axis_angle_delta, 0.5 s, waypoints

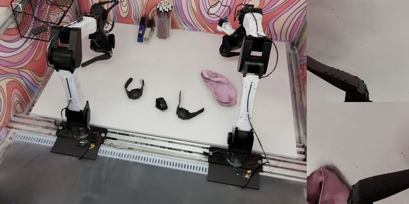R 485 -220 115, 16 39 -91, 68 -71 -19, 16. L 385 294 111, 41 -9 -91, 15 -97 16, 16. Camera -657 -123 1053, 63 13 -76, 20 -98 0

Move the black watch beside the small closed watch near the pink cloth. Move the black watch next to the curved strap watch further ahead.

right position: 6.5 -5.7 -2.7; rotation: -0.08 -0.17 -0.98 17.8; gripper: 0.0
left position: 3.6 2.2 -4.3; rotation: 0.09 -0.12 0.99 6.8; gripper: 0.0
